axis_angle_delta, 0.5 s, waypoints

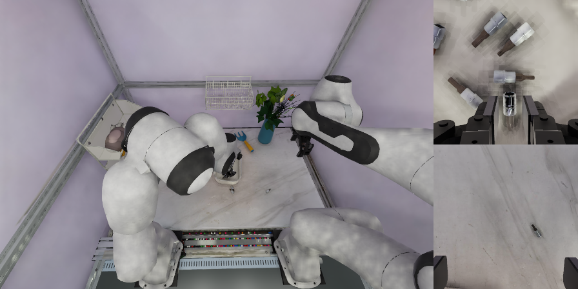R 335 -308 319, 1 0 -100, -100 1 -1, 85. L 360 -2 36, 0 0 -100, -68 -73 0, 20. Camera -117 53 893, 63 -1 -77, -1 -100 0

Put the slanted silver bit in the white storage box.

left position: -3.2 -1.4 11.5; rotation: 0.13 0.00 -0.99 30.4; gripper: 2.0
